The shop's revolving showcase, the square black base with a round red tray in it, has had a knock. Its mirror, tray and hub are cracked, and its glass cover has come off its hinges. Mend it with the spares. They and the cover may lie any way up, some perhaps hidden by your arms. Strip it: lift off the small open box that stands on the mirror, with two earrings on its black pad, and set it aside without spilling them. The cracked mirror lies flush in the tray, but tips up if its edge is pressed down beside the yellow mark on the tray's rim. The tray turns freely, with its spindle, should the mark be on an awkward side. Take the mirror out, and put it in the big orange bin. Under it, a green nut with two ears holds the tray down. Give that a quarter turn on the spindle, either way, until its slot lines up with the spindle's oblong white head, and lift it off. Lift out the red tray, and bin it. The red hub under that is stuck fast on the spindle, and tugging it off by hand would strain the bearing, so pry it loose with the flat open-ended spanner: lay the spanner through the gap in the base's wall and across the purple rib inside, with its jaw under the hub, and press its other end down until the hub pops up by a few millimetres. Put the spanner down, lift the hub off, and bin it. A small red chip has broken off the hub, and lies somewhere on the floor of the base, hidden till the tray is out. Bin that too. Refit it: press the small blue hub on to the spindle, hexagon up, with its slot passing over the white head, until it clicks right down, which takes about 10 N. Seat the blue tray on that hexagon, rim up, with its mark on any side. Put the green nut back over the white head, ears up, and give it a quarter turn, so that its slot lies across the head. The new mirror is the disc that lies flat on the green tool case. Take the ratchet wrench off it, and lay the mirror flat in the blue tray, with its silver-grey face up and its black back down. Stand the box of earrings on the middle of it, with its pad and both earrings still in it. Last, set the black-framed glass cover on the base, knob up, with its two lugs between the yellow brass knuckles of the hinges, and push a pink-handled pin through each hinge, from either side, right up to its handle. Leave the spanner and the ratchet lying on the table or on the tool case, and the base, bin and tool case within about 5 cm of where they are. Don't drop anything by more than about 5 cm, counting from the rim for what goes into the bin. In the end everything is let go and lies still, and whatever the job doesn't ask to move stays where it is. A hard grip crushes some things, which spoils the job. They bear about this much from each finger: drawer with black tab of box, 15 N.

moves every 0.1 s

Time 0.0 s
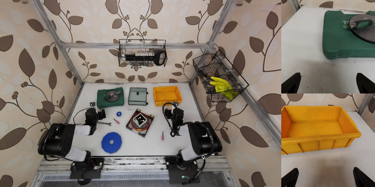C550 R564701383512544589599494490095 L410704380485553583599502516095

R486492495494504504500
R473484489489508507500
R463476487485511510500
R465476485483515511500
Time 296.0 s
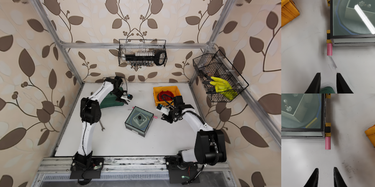C550 R539694358453585524544499590028 L474693392552584488454516413028

L499505500
L500504500
L500503500
hold
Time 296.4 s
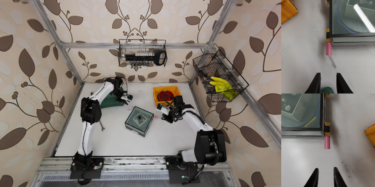C550 R539695359454585525545498589028 L474695392552585488454515413028

hold
hold
hold
hold
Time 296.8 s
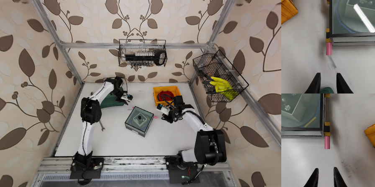C550 R539695359454585525545498589028 L474695392552585488454515413028

hold
hold
hold
hold
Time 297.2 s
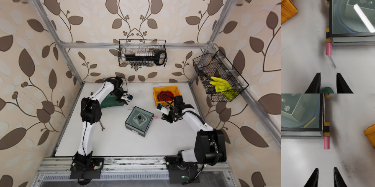C550 R539694359454585525545498589028 L474695392552585488454515413028

hold
hold
hold
hold
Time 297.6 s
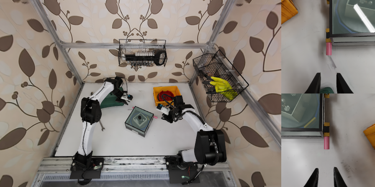C550 R539694359454585525545497589028 L474695392552585488454515413028

done
